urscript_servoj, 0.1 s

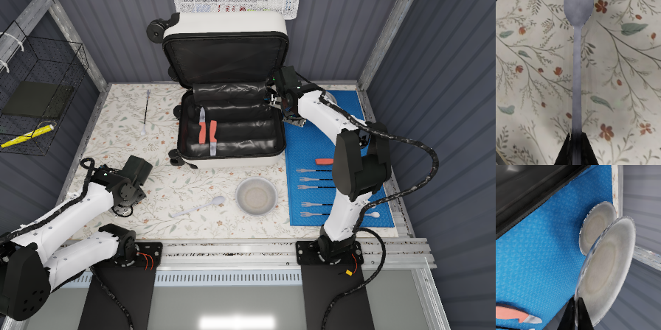R joints 20 103 83 -42 32 -53, 438 -245 159, 56 -37 -74, 69 -30 66, 4. L joints -20 54 26 -54 -29 -61, 157 336 52, 28 43 -86, 70 -70 -12, 9. Camera -179 -47 827, 52 -1 -86, -1 -100 1
servoj([0.3469, 1.7982, 1.4531, -0.7333, 0.5668, -0.9246]) # right
rq_move(244) # right
servoj([-0.3450, 0.9438, 0.4491, -0.9484, -0.5147, -1.0613]) # left
rq_move(231) # left

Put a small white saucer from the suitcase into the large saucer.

servoj([0.2320, 1.7766, 1.3758, -0.4956, 0.3612, -1.1496]) # right
rq_move(255) # right
rq_move(255) # left
